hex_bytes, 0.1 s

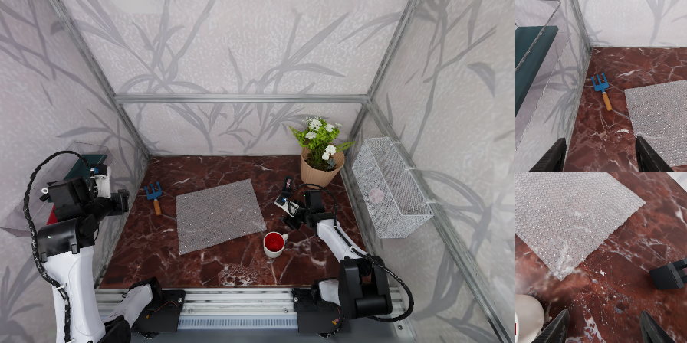R 117 822 428, -53 70 47, 52 -17 84, 65. L -449 565 357, -22 60 77, 97 15 17, 64. Camera 939, 0 78 62, 100 0 0

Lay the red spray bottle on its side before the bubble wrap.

80A7DD8098367E07E054B8437C27AC80881380B56E
